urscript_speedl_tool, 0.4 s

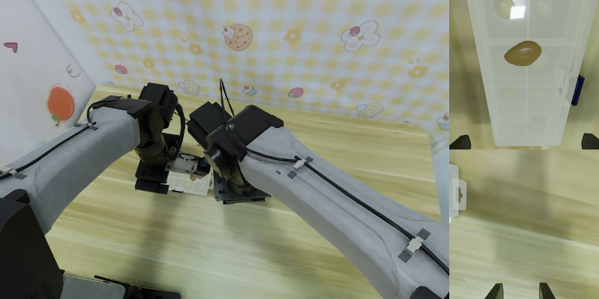R 8 514 137, 1 100 -1, 100 -1 6, 30. L -177 562 208, -8 100 0, -16 -1 -99, 91. Camera 615, -5 91 42, 100 6 0

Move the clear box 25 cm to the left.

speedl(in_tool([0.000, 0.000, 0.000, 0.00, 0.00, 0.00]), a=5) # right
rq_move(171) # right
speedl(in_tool([-0.001, -0.001, 0.002, 0.00, 0.00, 0.00]), a=5) # left
rq_move(0) # left
